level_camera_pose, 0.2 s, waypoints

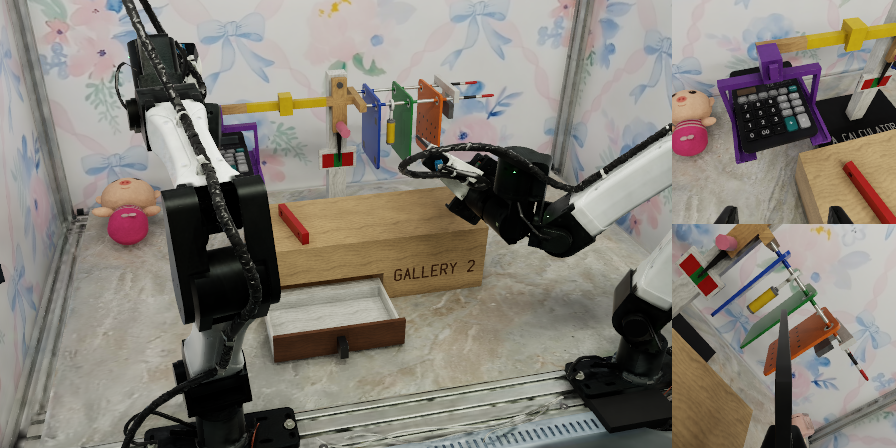R 199 461 1014, -30 -2 95, 57 -80 17, 5. L -209 374 956, 4 45 89, 100 0 -4, 43. Camera 701, 0 49 87, 100 0 0
R550615504470498595557420517005 L448593489504545589600500496043

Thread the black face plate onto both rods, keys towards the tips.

R560610510464492593577441524000 L448593489504545589600500496044
